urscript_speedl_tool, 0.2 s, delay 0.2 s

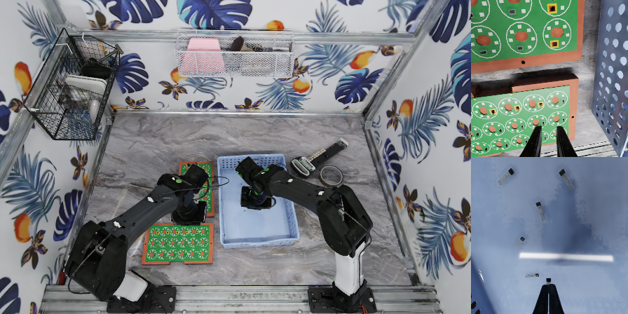R 74 940 412, -14 99 8, 99 15 -6, 2. L -110 892 332, 15 99 -1, 99 -15 -5, 15. Camera 981, 2 84 55, 100 -2 0

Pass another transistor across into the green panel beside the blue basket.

speedl(in_tool([0.027, -0.028, -0.027, 0.22, 0.22, -0.61]), a=5) # right
rq_move(255) # right
speedl(in_tool([0.065, 0.032, -0.041, -0.29, 0.06, 0.14]), a=5) # left
rq_move(211) # left
